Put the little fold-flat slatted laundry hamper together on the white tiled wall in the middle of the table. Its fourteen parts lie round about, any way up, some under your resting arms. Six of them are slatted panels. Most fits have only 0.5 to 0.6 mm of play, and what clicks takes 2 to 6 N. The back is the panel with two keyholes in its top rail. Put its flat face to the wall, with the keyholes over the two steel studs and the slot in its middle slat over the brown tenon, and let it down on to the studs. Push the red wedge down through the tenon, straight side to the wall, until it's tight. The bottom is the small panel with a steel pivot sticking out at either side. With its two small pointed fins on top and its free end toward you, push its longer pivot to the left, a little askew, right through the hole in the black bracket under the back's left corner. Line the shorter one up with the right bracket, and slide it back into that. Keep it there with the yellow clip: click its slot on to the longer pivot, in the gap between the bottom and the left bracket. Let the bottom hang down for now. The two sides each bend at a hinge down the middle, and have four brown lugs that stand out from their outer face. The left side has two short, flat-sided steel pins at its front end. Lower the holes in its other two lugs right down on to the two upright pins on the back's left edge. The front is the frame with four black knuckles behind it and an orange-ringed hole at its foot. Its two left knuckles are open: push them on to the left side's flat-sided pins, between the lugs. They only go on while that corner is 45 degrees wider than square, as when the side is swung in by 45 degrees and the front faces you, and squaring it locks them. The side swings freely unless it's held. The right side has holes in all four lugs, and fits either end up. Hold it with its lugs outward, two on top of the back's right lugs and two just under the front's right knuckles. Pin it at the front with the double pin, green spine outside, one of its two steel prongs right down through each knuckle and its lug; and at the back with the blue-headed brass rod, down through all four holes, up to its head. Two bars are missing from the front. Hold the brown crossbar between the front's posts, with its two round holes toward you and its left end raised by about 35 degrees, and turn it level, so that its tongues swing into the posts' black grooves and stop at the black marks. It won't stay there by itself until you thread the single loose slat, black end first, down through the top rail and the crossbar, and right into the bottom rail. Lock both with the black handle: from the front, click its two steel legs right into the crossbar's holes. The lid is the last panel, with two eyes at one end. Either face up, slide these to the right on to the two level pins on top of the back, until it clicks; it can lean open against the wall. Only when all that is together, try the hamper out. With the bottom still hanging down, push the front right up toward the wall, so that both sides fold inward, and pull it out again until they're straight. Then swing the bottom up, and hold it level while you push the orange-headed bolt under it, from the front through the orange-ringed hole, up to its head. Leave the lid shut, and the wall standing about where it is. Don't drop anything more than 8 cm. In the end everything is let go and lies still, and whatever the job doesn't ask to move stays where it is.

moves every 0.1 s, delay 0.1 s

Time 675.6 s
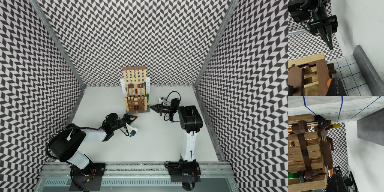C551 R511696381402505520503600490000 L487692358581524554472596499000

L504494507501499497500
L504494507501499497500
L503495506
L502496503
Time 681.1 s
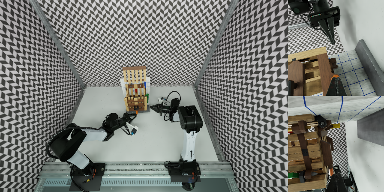C551 R511696381402505520503600491000 L486690361577522559474596499000

L509500487499508499500
L509499488500507499500
L507499490500506499500
L505499492500505499500
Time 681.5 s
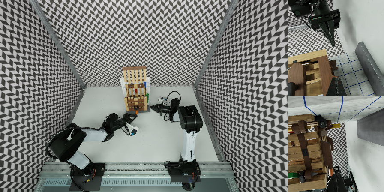C551 R511696381402505520503600491000 L487691359579522557474597499000

L502499496
L501498499
hold
L500498502
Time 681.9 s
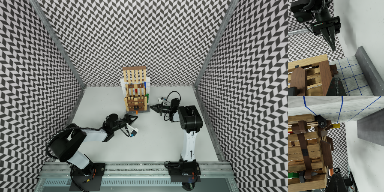C551 R511696381402505520503600491000 L488691357581522554475597499000

L499499502
L499499502
hold
hold
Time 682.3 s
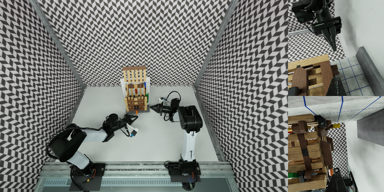C551 R511696381402505520503600491000 L488690357582521554475597500000

hold
R508497510509502497528 L506494491494502498500
R516494520517504494528 L512487482488504496500
R527476533526506491519 L517467470477506490500
R533461540531506490500 L520450462469507485500
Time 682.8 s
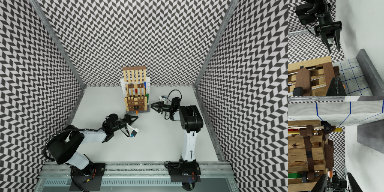C551 R515694387403505524506600504027 L491686353584521550479598494000

R532440538534505489500 L506438465456501479500
R528423532537502489500 L490438470445496477500
R520411520538500489500 L469456484437487477500
R515409513537498489500 L456471494433482479500
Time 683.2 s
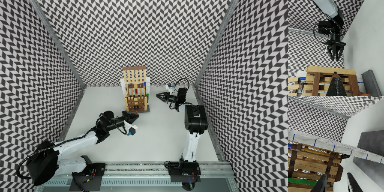C551 R526673402405504532518589541027 L490659343589513544507591460000

R505410505536497489500 L442493507432475481500
R497410501536497489500 L435504511434470482500
R481415499535498489500 L428515509438466481500
R469419499533498490500 L423519506442462481500
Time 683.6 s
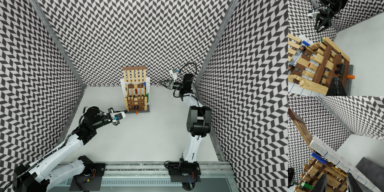C551 R528645407405501532525563574027 L469653347578522559542552425000

R456437499525497493500 L418524500449459482500
R448455500517497497500 L415525494454456483500
R455484505506499499500 L423524488465460487500
R466504512 L431521483473464490500
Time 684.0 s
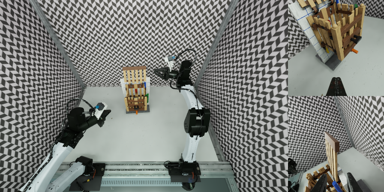C551 R512623405403497524521535591027 L442657347553537576579510440000

R482512514494503500500 L451514485484474495500
R493509511494504500500 L464505488492482498500
R498502506496503500500 L480502494496490500500
R499499503497503500500 L488501497497494501500
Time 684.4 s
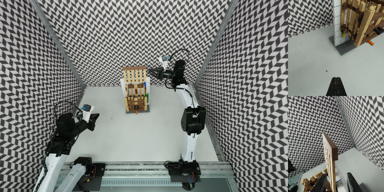C551 R508627408403498525522539589027 L429658342538542582591501458000

R498498502498502500500 L495500499497497501500
R498500502497502500500 L496499499498498501500
R498500501 L496498500
R498499501 L496497500
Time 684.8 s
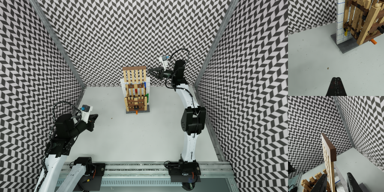C551 R509627408404499527524540588027 L429659342537544582591500459000

R498499500 L497497501
R498499499 L497499501
L498502501
L499503501
